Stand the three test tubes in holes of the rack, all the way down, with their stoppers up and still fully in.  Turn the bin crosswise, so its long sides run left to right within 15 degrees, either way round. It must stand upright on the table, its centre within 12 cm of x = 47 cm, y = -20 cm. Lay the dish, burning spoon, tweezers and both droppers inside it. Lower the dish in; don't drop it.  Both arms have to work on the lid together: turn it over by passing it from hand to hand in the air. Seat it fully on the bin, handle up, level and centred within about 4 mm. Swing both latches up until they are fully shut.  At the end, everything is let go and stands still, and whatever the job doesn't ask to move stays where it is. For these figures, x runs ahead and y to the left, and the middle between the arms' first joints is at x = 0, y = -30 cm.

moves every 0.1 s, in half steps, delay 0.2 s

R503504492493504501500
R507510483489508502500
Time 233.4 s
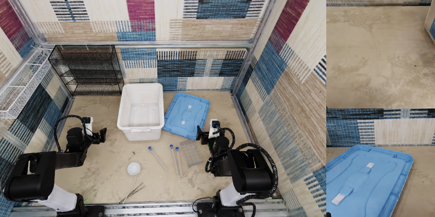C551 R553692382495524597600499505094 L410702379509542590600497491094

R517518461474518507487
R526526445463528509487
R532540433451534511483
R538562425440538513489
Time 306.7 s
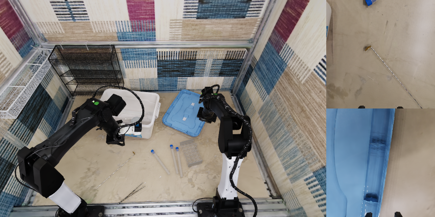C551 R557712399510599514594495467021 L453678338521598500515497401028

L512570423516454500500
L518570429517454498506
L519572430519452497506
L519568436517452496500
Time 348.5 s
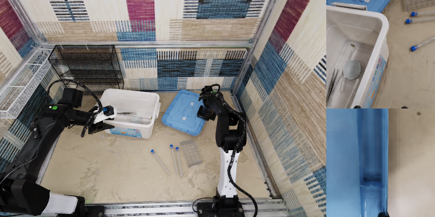C551 R560717405510599510591495459000 L443659355565568532519526405035

R499444511511500501500
R498446515514500501500
R499450517514500501500
R499452517514500501500
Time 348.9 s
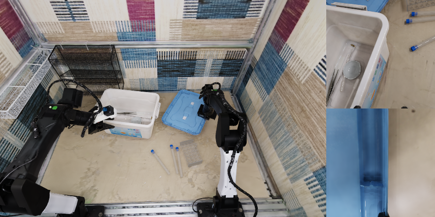C551 R560714404511599508591494459000 L443659355565568532519526405035

R499452517516500500500
R499450520517500501500
R499450520517500501500
R499450520517500501500
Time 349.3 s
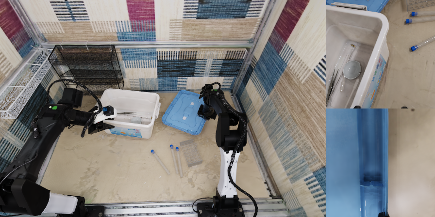C551 R560714404511599508591493459000 L443659355565568532519526405035

R497450521517500501500
R499450520517500501500
R499456520514500501500
R499464517514500501500
R499468517511500501500
R499470517511500501500
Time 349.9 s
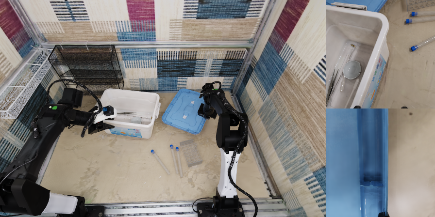C551 R560712405511599510591494459000 L443659355565568532519526405035

R499468517511500501500
R499468517511500501500
R499470517511500501500
R499468517511500501500
R499470517511500501500
R499470517511500501500
R499468517511500501500
R499468517511500501500
R499470517511500501500
R499470517511500501500
R508458512514500507500
R515446508516500510500
R531420499521500521500
R547404490525500529500
R551396485526500536500 L510496505507504496500
R544398483526498539500 L518492511515508492500
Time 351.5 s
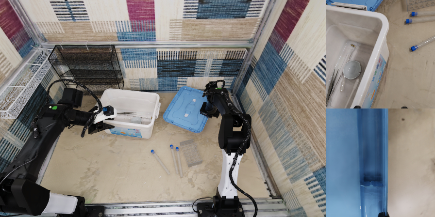C551 R563706404507599514591500458000 L443659355565568532519526405035

R505410488526494541500 L534486521531518486500
R469420492528490544500 L549476532542528482500
R420428503534488548500 L560468535554534480500
R384428516539488551500 L567460534561540476500
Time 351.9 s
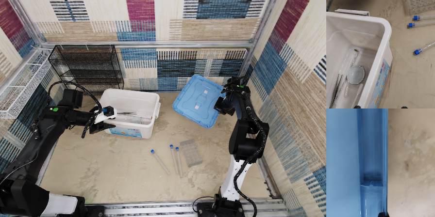C551 R574692402493596526587518454000 L445659357569564535517532407035

R359422527545490554500 L568456526564542476500
R343414533547492557500 L565450520567542476500
R341408525547490560500 L563446509570544476500
R346402518544490563500 L561446500571544478500
